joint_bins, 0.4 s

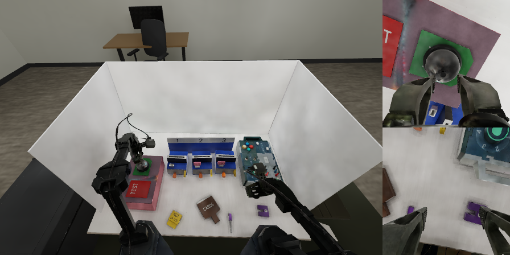R joints 9 -36 58 0 47 -1, 219 -248 201, 34 6 -94, 19 -98 0, 66. L joints 13 14 10 -1 64 83, 401 384 190, 3 1 -100, 94 34 3, 32. Camera -123 36 1010, 69 4 -72, 3 -100 -3

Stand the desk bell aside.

128 128 128 128 128 128 255 128 128 128 128 128 128 104
